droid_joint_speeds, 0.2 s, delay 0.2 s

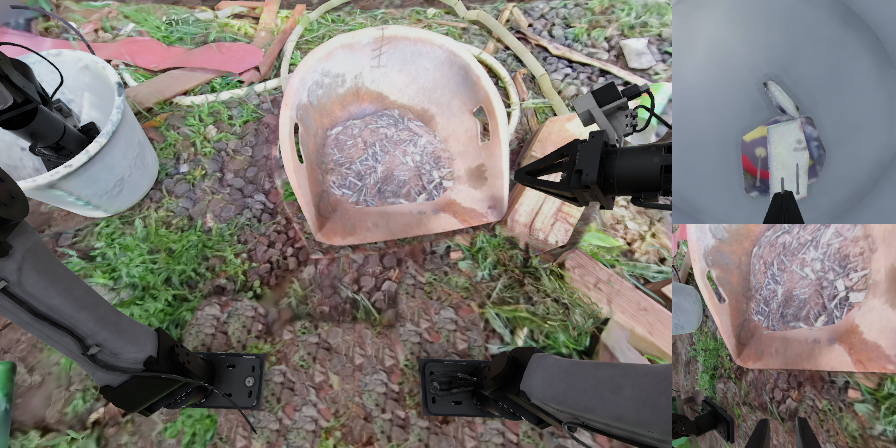R joints -31 90 71 -75 -46 -25, 284 -255 208, 33 65 -69, 0 -73 -69, 17. L joints 34 125 95 -51 1 -2, 372 478 57, 12 7 -99, 58 -82 1, 1. Camera 55 4 598, 36 2 -93, 3 -100 -1

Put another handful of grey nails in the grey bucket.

[0.00, 0.00, 0.00, 0.00, 0.00, 0.00, 0.81, 0.00, 0.01, 0.02, -0.01, -0.01, 0.00, 1.00]
